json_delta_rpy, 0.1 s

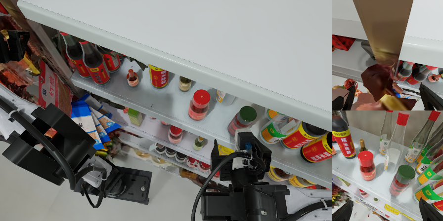R 134 -83 546, 90 12 -42, 18 -98 11, 92. L 277 500 684, 84 0 -54, -2 -100 -3, 92. Camera -56 65 1176, 37 6 -93, 15 -99 0

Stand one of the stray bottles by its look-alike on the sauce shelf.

{"right": {"position": {"x": 2.8, "y": -5.0, "z": -4.8}, "rotation": {"roll": 0.4, "pitch": 0.0, "yaw": -1.6}}}
